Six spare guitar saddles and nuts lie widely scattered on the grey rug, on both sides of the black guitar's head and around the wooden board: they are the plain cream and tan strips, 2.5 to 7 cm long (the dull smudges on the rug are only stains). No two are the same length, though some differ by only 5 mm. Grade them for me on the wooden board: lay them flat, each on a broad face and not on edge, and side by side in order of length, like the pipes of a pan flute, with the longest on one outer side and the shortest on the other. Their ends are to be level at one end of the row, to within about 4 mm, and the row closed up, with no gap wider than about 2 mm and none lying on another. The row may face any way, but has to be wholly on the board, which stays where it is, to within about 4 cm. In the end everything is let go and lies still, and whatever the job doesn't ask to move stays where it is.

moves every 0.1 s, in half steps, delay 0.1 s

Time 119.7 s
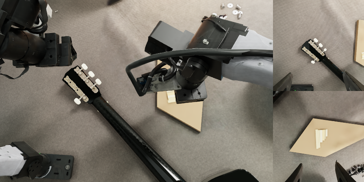C569 R506647299486599510490489599053 L432620316502595531600499496084

done
